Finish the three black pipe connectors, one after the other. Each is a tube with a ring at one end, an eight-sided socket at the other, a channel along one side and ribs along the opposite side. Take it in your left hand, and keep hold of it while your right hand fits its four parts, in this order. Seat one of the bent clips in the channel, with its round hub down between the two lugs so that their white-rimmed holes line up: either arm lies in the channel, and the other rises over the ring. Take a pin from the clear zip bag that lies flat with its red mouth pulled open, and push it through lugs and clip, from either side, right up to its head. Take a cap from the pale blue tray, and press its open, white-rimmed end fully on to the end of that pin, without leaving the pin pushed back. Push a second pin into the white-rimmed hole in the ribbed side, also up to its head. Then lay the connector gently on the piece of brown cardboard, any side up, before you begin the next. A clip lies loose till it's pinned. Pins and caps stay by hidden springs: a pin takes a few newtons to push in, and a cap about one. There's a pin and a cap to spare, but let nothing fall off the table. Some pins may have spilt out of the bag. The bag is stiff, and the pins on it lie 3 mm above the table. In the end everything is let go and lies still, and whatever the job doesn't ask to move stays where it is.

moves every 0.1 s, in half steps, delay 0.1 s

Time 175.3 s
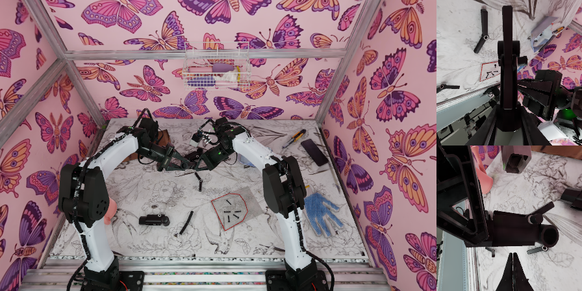C552 R478688369426565482532558575000 L471678365580559489550443565030

R502510504
R504512505
R502512504
R503512502
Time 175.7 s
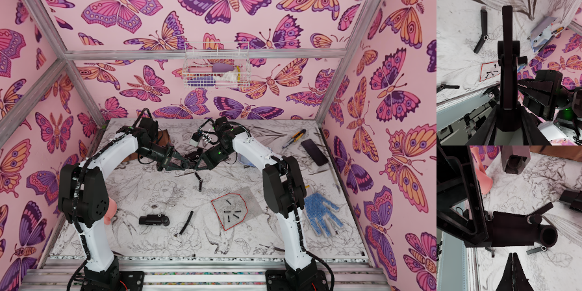C552 R478688369426565482532557575000 L471678365580559490550443565030

R502512501
R503512502
R503512502
R502512501
R502512501
R502512501
R503512502
R502512501
R502512501
R502512501
R503512502
R503512502
R502510501
R502510501
R502510501
R502510501
R502510501
R500510500
R502510501
R502510501
R502510501
R500510500
R500510500
R502510501
R502510501
R527512484499504497500 L478504516504496505490
R551514469502506497500 L455508533508492510490
R568512453504508498500 L439512547510488514490
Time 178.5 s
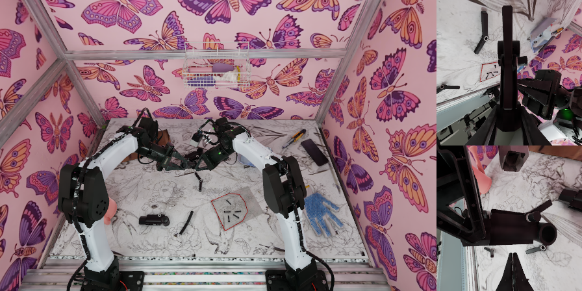C552 R479690368427566482534558574000 L470678366580560491550443565030

R553496470515522495500 L440528552518494524490
R526488488526532493500 L449544550523502534490
R502494504530542491526 L457556553526508541490
R488502511529546488526 L455570555526510545490
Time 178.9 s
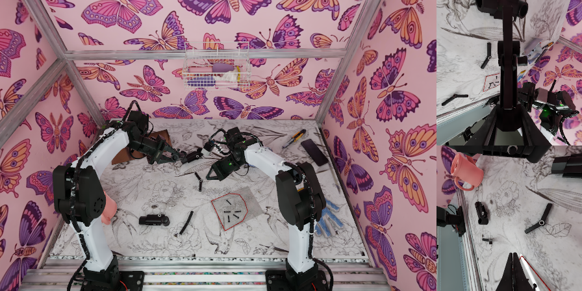C552 R489693360429570491545554571004 L461677374574568503553440560030

R484506518528552487518 L452576557526510548490
R488506523529556485500 L451576559527510551490
R493504526529558485500 L451572561530510550490
R496500528530560486500 L450570567531512551490
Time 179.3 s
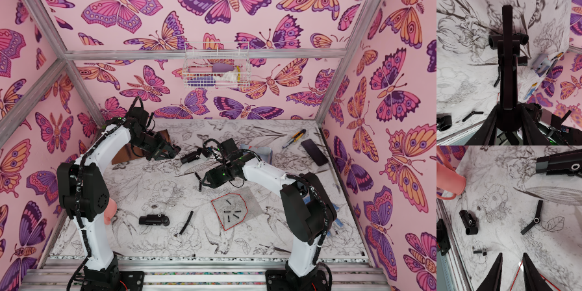C552 R486696358437576512564542564026 L455684382558580511567445549030

R498500529529560488500 L448570569534512550490
R500500526529560488500 L448568574536512552490
R503500525529562488500 L451566573536512552490
R505498522532562487500 L452568574536512552490
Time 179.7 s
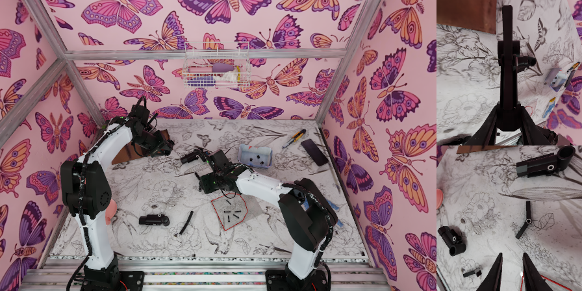C552 R484699358450580534581530551026 L447691390541588523580454537030

R508498522532562487500 L452572574536510552490
R510502521530562486500 L451576573533510552490
R515512521529564485500 L449578572533510552490
R516520520525564483500 L450576575535510553490
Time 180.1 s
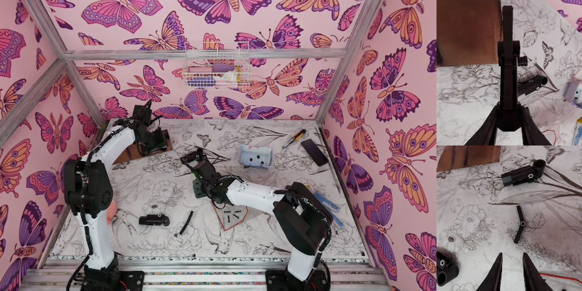C552 R482700357467578554593518532026 L440696400523590538590466526030

R508518524527562484500 L451574573535510553490
R504516527529560485500 L451568576536510554490
R504524531522546488500 L452566574536510552490
R507530530515532491500 L456564569534508548490
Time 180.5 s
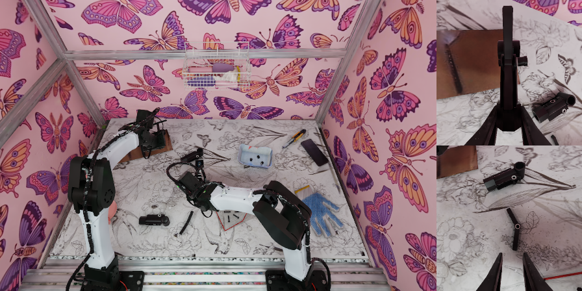C552 R479705358485574565599509512026 L434703407508587549596481518030

R510524525512520493500 L464556556526506541490
R510508518510514495500 L473554542517504530490
R510496514511510498500 L481554530509502523490
R509492513510508499500 L487558520504500517490
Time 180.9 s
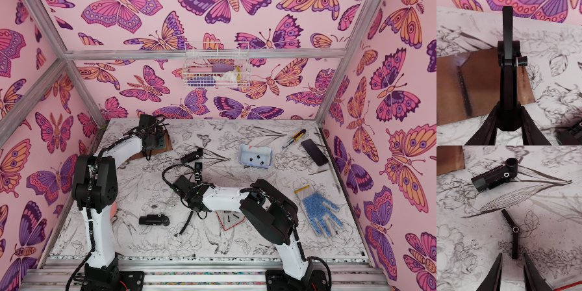C552 R478710361495573569600505502026 L428708416496580560599496512030

R507494512508508498500 L490562512499498513490
R508494510508506498500 L492562509496498509490
R508494510508506498500 L493552507497498508490
R508494510508506498500 L495546508499498509490
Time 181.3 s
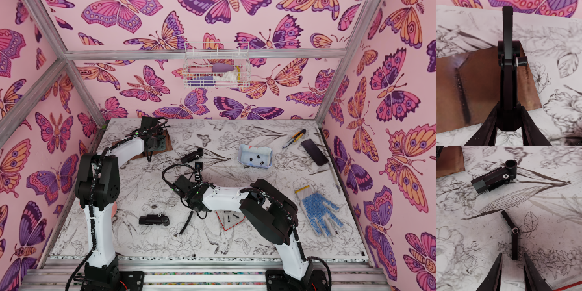C552 R478710361495572569600506501026 L427713416494580559599500511030

R508494510508506498500 L494542510499498509490
R508494510508506498500 L494546510497498508490
R508494510508506498500 L495548511497500508490
R508494510508506498500 L495540511500500507490
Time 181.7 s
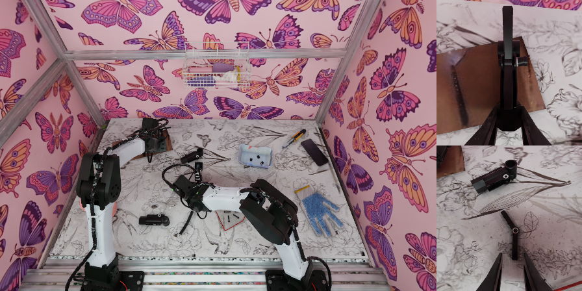C552 R478710361495572569600506501026 L427716416493581558599500511030

R506496509507506497500 L495532511500500507490
R504498505504504498500 L495526511503498507490
R503502502 L495524511503498507490
L495524511503498507490
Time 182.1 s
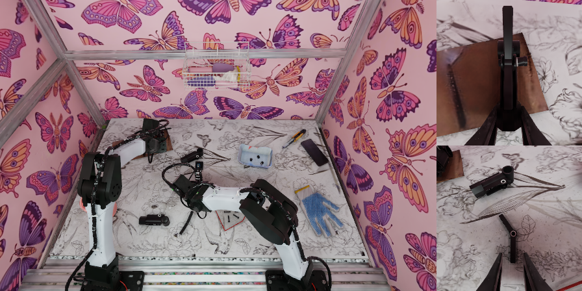C552 R479709362497570571600505499026 L427717416493582557599501511030

L495526511503498507490
L495526511503498507490
L495526511503498507490
L495526511503498507490
L495526511503498507490
L496524509
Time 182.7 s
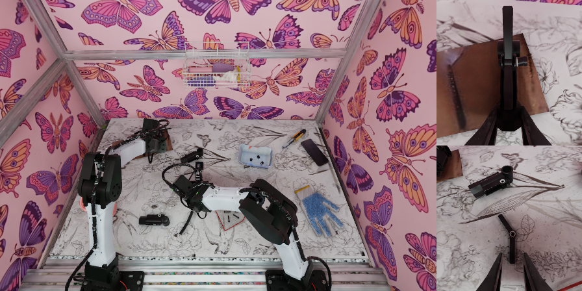C552 R479709362498570571600505498026 L427717417492581558599501511030

L497516505
L499512502
L498512499
L499512497
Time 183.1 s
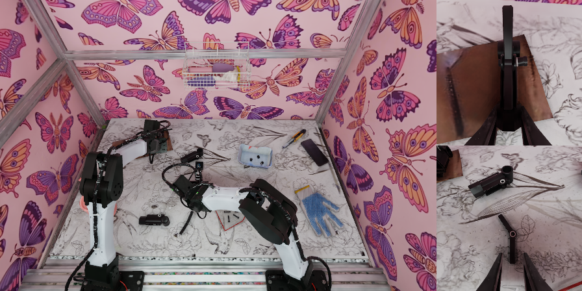C552 R479709362498570571600505498026 L427719418491580559599503512030

L499512497
L498512496
L498510496
L498512496
L498512496
L498510496
L498512496
L499512497497500501517
L499512497497500501517
L498512496497500501515
L499512494
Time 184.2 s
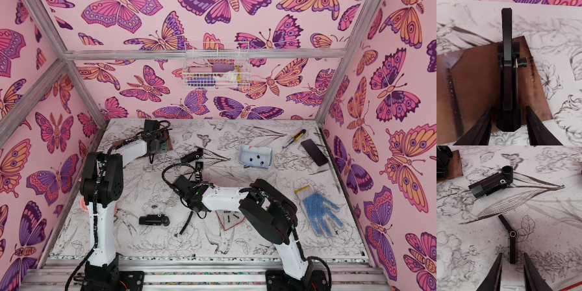C552 R479709362498570571600505498026 L427718418491580560599503512045

L499512494
L497514493
L497514493
L498514492
L499484487
L500456481
L502426475
L502426478
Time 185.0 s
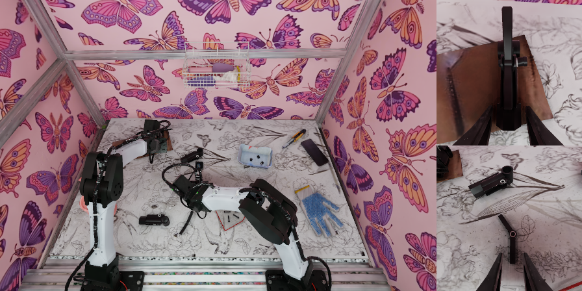C552 R479709362498570571600505498026 L426718417490581558599503512045

L514408471507512497500
L525404464512524496500
L537430453513536494506
L548456455514546493506
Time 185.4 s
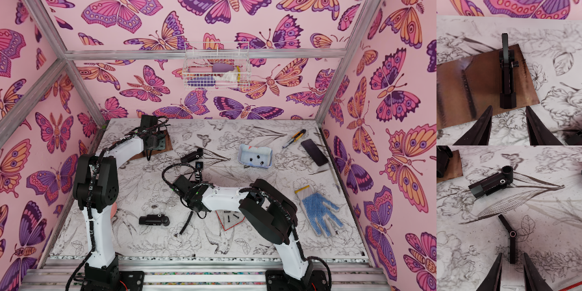C552 R479709362498570571600505498026 L428707415493578562600503507046

L556480460515552491500
L559490464515554491500
L562484466518556490500
L563472469521556490500
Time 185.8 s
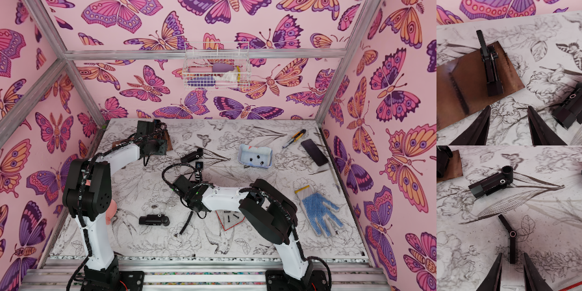C552 R479709362498570571600505498026 L433707409509576565599501485050

L562464471525558487500
L563464469525558487500
L560468465523558486500
L562472463522558488500
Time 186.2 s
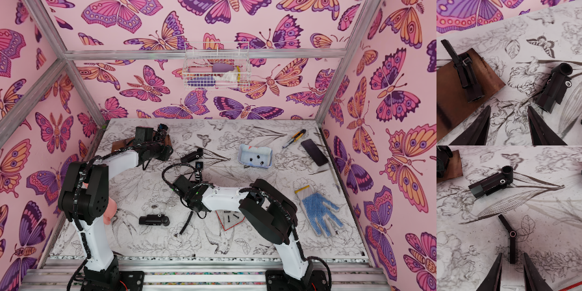C552 R479709362498570571600505498026 L441707405528570566592499461050

L561472461522558488500
L558470459522558488500
L557470456522560488500
L555470455522560488500
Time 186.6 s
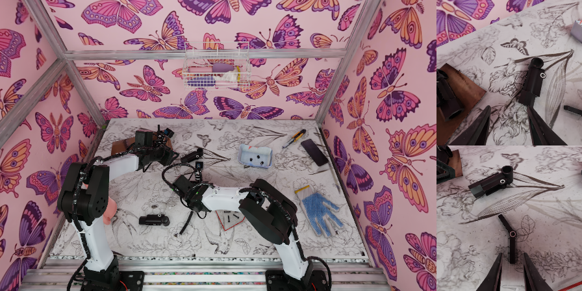C552 R479709362498570571600505498026 L449707402547563561579500439050

L554480461520554487500
L545492467516548489500
L537504472511538490500
L527518480503528492500
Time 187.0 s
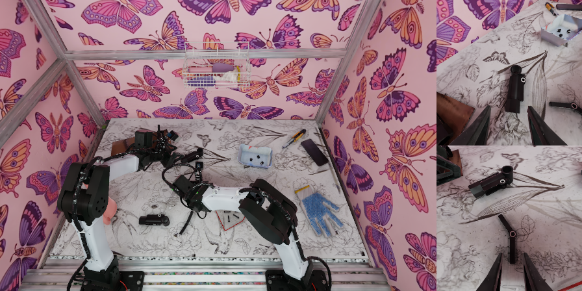C552 R479709362498570571600505498026 L455704400561555556565505424050

L520524487500518493500
L516520494497512493500
L514514497499510494500
L512510500499508494500
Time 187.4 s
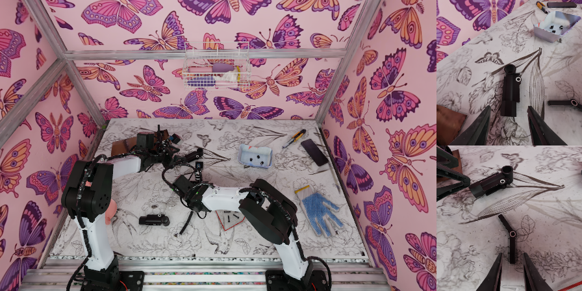C552 R479709362498570571600505498026 L458707399566554552559506419050

L512510503499508494500
L510506499497508493500
L509502497497508493500
L508498491497508493500
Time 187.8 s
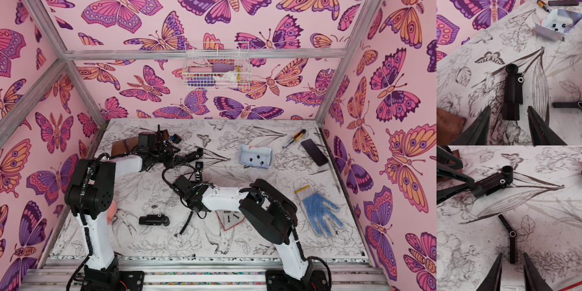C552 R479709362498570571600505498026 L458709401566554552558506419050

L508498491497506493500
L508500491497506493500
L508500491497506493500
L506500490497506493500
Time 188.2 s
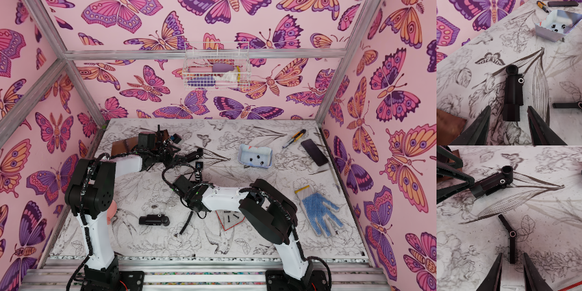C552 R479709362498570571600505498026 L458709401567553552558507419050

L508502488496506495500
L508504488494506494500
L506504487494506494500
L506504487494506494500
L506504487494506494500
L506504487494506494500
R498518503498502496500 L510518485491506496500
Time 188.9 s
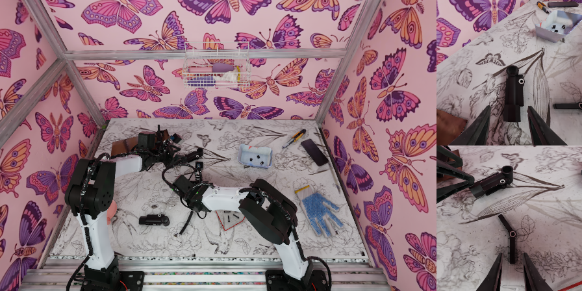C552 R479709362498570571600505498026 L458708401567553552558507419050

R497532505494502494500 L512532484488506497500
R500534504494502494500 L510534485488504500500
R504532500493502493500 L509536487488504500500
R504526500493502496500 L508530488490504501500
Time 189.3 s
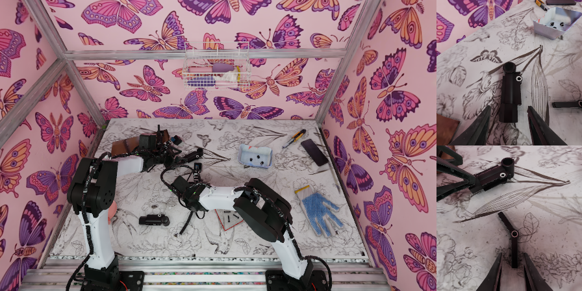C552 R478713363500571570600502498026 L459712400568554550557504418050

R503522502 L508530491490502501500
R504518500 L507522493492502502500
R503512499 L507518493493502500500
R503508499 L506516494493502500500
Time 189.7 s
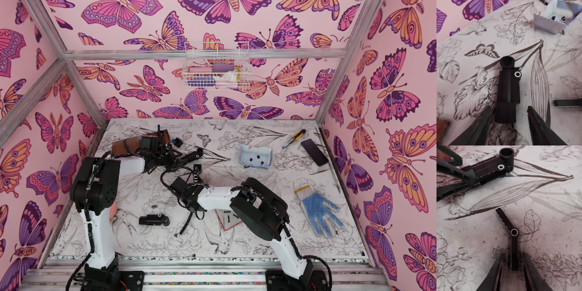C552 R478716363502573569600500497026 L459716399568556548557502418050

R503506499 L503520495492502502500
R503506499 L504524493492502502500
R503506499 L504522493492502502500
R503506499 L503516492494502501500
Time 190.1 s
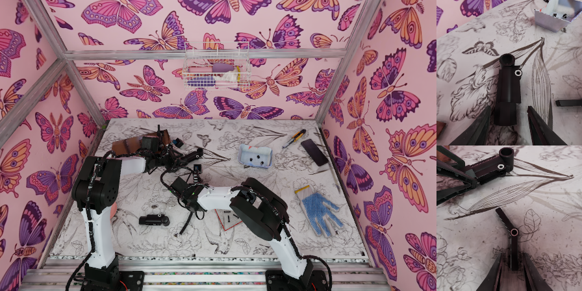C552 R478716363502573569600500497026 L459717399568557547556501417050

R504506500 L504512493494502501500
R503506499 L504508493
R501506498 L504508493
R501506498 L504508493
R501506498 L504508493
R501506498 L504506493
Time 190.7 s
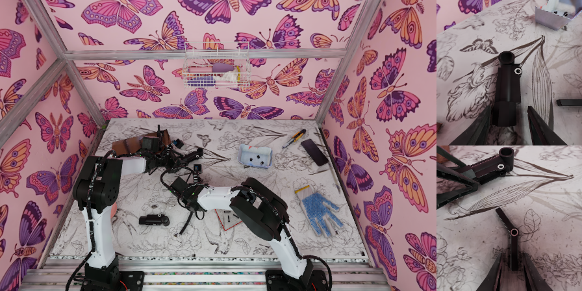C552 R478716363502573569600500497026 L459719399568557546556500417050

R501506498 L502504494
R501506498
R501506498
R501504498
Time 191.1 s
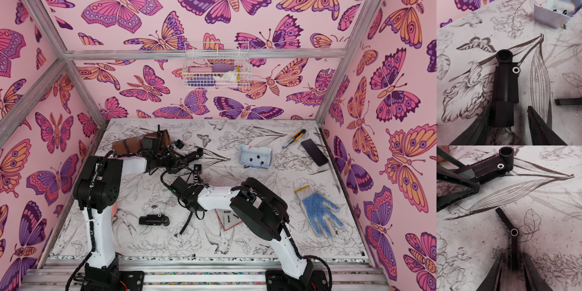C552 R478716363502573568600500497026 L460719398568558545556499417050

R501504498
R501504498
hold
hold
hold
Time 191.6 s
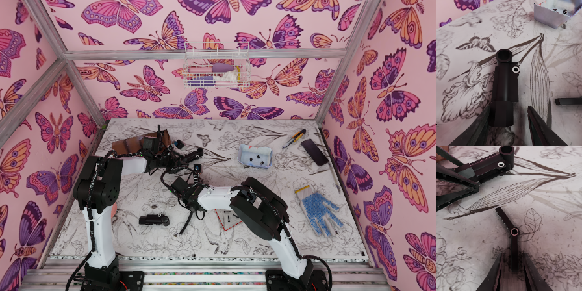C552 R478717363501573568600501497026 L460720398568558545556499417050

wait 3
R503502499499500497500
R504506500
R504504500
R503502502
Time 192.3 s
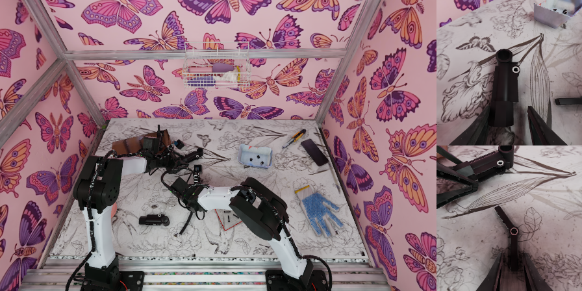C552 R479717362502573568600500497026 L460720398568559545556499417050

R502500501498500499474 L500500500500500500460
R502500501498500499474 L500500500500500500460
R502500501498500499491 L500500500500500500467
R502500501498500499493 L500500500500500500469
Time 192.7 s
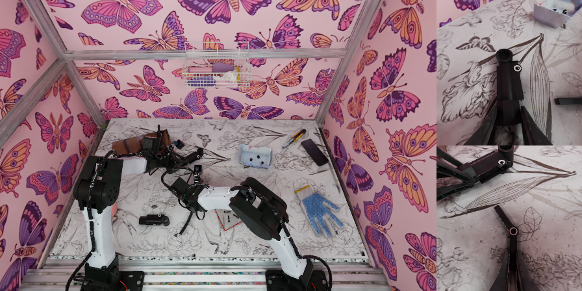C552 R479717362502573568600500497009 L460720398568558545556499417031

R502500501498500499493 L500500500500500500469
R502500501498500499493 L500500500500500500469
hold
hold
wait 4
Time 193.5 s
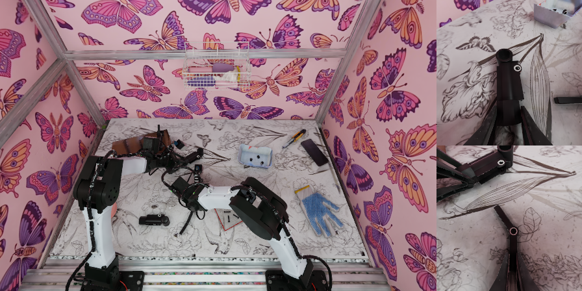C552 R479717363502574568600500497009 L460720398568558545556499417031

hold
L500500500500500500521
L500500500500500500521
L500500500500500500519
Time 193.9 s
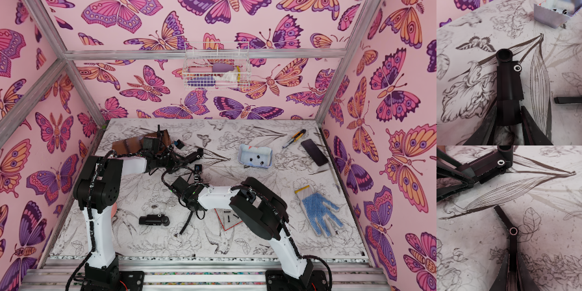C552 R479717363502574567600500497009 L460720398568559545556499417041

hold
hold
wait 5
L500500500500500500460
L500500500500500500460
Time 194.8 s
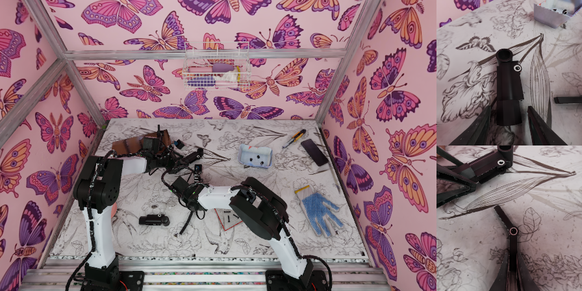C552 R479717363502574567600500497009 L460720398568559545556499417042

L500500500500500500467
L500500500500500500469
L500500500500500500469
L500500500500500500469
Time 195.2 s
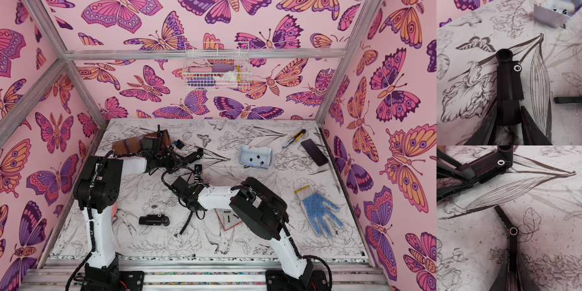C552 R479717363502574567600500497009 L460720398568559545556499417031

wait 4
L500500500500500500521
L500500500500500500521
L500500500500500500519
hold
hold
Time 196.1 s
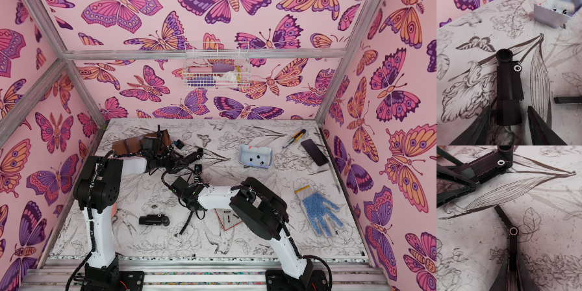C552 R479717363502574567600500497009 L460720398568558545556499417051

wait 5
L499500502500492500500
L499500502500486500500
L499500502500484500500
L498498503502482501500
L496490509504484500500
L494486510504486500500
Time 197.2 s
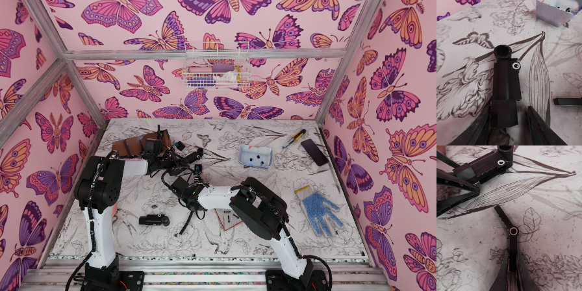C552 R479717363502574567600500497009 L460721397566559545558497419051

L492486509504488500500
L493486507503490502500
L494486506503492502500
L494486506503492502500
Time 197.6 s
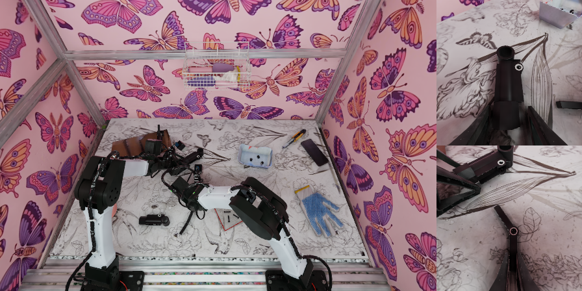C552 R479717363502574567600500497009 L461721398565559548561497421051

L492486505503492502500
L492486505503492502500
L492486505503494502500
L492486505503494502500
L492486505503494502500
L492486505503494502500
L492486505503494502500
L495486504503494502500
L496486502504494500500
L498490503
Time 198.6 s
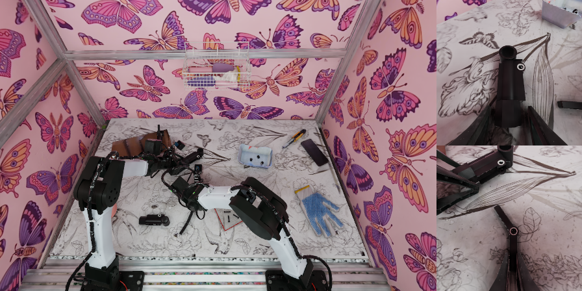C552 R479717363502574567600500497009 L460721398564559549562498422051

L501492503
L502492504
L502492504
L502492504
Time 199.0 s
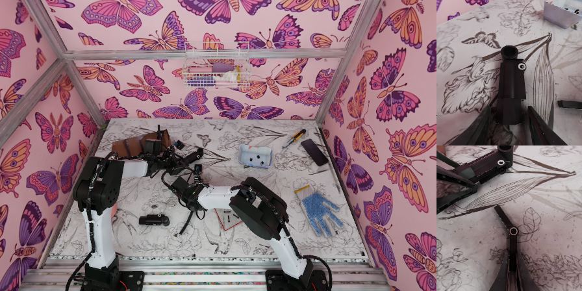C552 R479717363502574567600500497009 L459721398563560550563498423051

L503492502
L503494502
L503494502
L503494502
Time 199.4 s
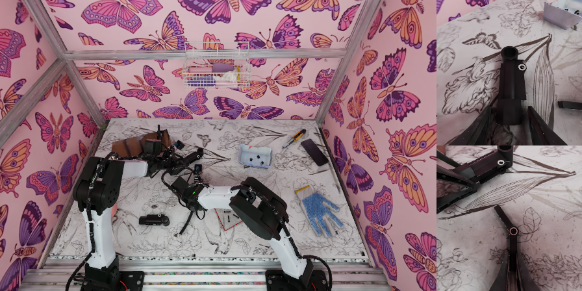C552 R479717363502574567600500497009 L459720398563559551564499423051

L502494501
L502494501
L502494501500502500460
L502494501500502500460
L502494501500500500467
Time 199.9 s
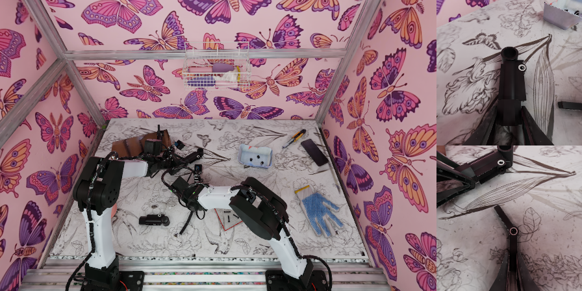C552 R479717363502574567600500497009 L459720398563559551564499423031

L502494501500500500471
L502494501500500500471
L502494501500502500471
L502494501
L502494501
L502494501
L502494501
L502496501
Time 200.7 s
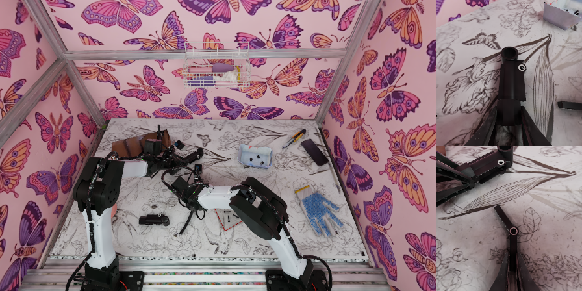C552 R479717363502574567600500497009 L459720398563559551564499423030

L501496503
L502496504
L502496504
L501496503
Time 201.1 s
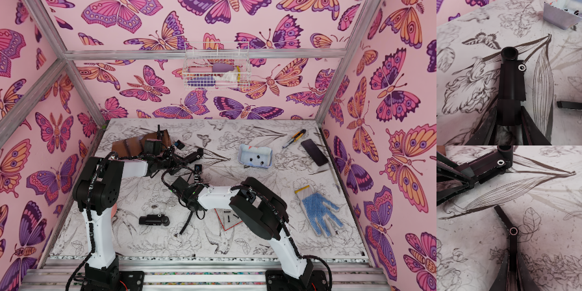C552 R479717363502574567600500497009 L459720398563559550564498423030

L501496503
L501496503
L502496504
L502496504
R500470500 L501496503
R500440500 L502496504
R500424500 L503496502
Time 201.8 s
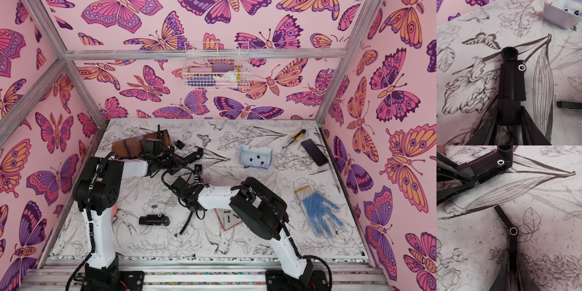C552 R479717363503574567600499497009 L459720398563560550564498423030

R500400493496490507492 L502496504
R500378486492480516492 L501496503
R492388490494482520492 L501496503
R495404485489476524492 L502496504
